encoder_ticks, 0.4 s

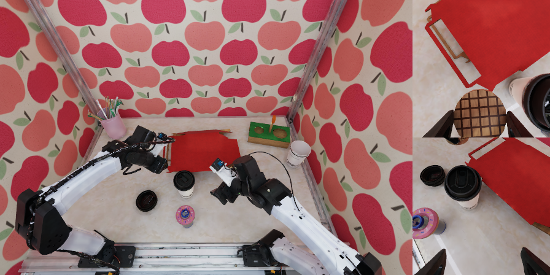R joints 34 51 45 -39 -14 -13, 205 -122 184, 43 57 -70, 79 -62 -1, 84. L joints -29 84 71 -48 3 2, 313 121 167, 40 -27 -88, -54 -84 1, 57. Camera -139 -82 861, 65 1 -76, -1 -100 -2
2431,2629,2556,1601,1893,1904,84,1720,3005,2851,1506,2080,2073,57

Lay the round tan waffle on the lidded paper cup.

2426,2627,2556,1620,1890,1900,84,1627,2941,2904,1425,2098,2084,52
